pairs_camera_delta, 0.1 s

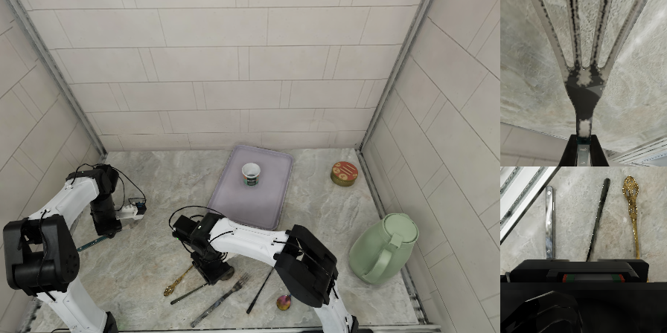R -119 322 804, -12 74 66, -67 -55 50, 36. L -445 212 874, -18 72 67, 52 64 -56, 11. Camera 889, 0 -65 -76

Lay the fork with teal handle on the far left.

R: position x=-11 y=+11 z=+12 rotation rx=-1.0 ry=-0.6 rz=+1.1 grip=+1 | L: position x=-22 y=-21 z=+4 rotation rx=+0.1 ry=-20.7 rz=-24.1 grip=-11
